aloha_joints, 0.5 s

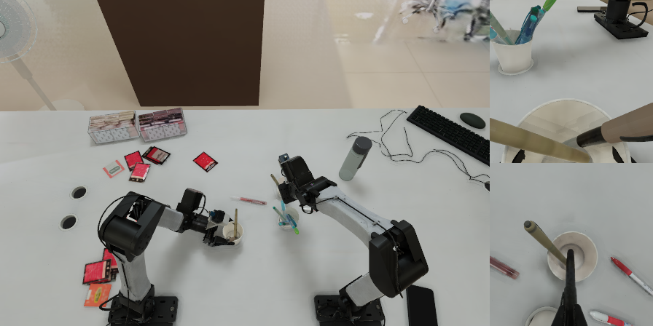R joints 29 89 63 -31 13 4, 360 -154 126, 56 6 -83, 31 -94 14, 8. L joints -23 110 39 12 70 57, 226 43 41, -20 -93 -30, -98 21 1, 63. Camera -128 7 976, 57 -1 -82, -1 -100 0
[-0.401, 1.919, 0.673, 0.207, 1.217, 0.998, 0.67, 0.506, 1.560, 1.093, -0.546, 0.226, 0.077, 0.08]

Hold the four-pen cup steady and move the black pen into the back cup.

[-0.401, 1.919, 0.673, 0.207, 1.217, 0.998, 0.64, 0.485, 1.635, 1.052, -0.464, 0.216, 0.057, 0.01]
